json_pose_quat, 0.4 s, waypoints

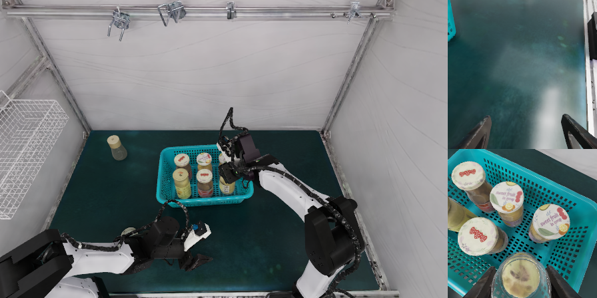R 398 -76 173, 53 38 -76, 56 -83 -2, 53. L 158 -1 66, 18 -80 -57, -94 -32 15, 72. Camera -127 -50 895, 65 -2 -76, -1 -100 1
{"right": {"position": [0.398, -0.076, 0.173], "rotation": [0.110, -0.896, -0.274, -0.332], "gripper": 0.053}, "left": {"position": [0.158, -0.001, 0.066], "rotation": [0.323, 0.740, -0.487, 0.333], "gripper": 0.072}}

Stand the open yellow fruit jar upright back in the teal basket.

{"right": {"position": [0.416, -0.068, 0.163], "rotation": [0.126, -0.871, -0.282, -0.382], "gripper": 0.038}, "left": {"position": [0.170, -0.070, 0.084], "rotation": [0.393, 0.605, -0.530, 0.445]}}
